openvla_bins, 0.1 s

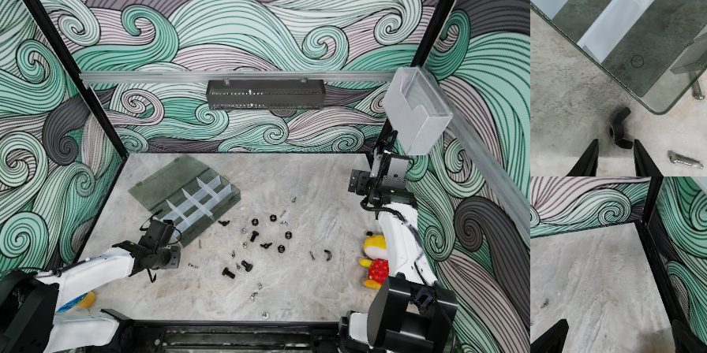R 325 12 799, 16 -17 97, 98 15 -14, 92. L -314 269 873, 0 29 96, 100 2 -1, 32. Camera 866, -1 -64 -76

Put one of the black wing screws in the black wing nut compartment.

128 128 128 128 128 128 255 128 129 130 128 129 129 85
